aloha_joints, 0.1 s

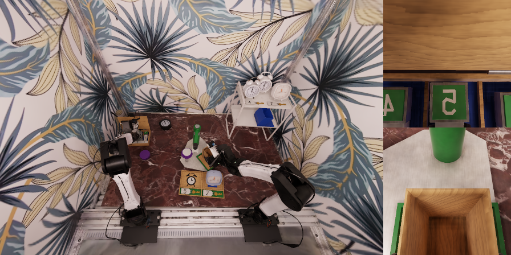R joints 35 90 39 9 1 0, 327 -79 64, 60 41 -69, 57 -82 0, 73. L joints 15 119 75 -7 7 9, 503 423 29, 61 4 -79, 7 -100 0, 20. Camera -94 68 887, 62 -3 -79, -1 -100 3
[0.268, 2.078, 1.309, -0.126, 0.125, 0.149, 0.22, 0.618, 1.566, 0.673, 0.155, 0.010, 0.002, 0.81]

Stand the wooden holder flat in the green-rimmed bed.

[0.266, 2.081, 1.318, -0.135, 0.125, 0.148, 0.07, 0.618, 1.554, 0.682, 0.135, 0.011, 0.003, 0.82]
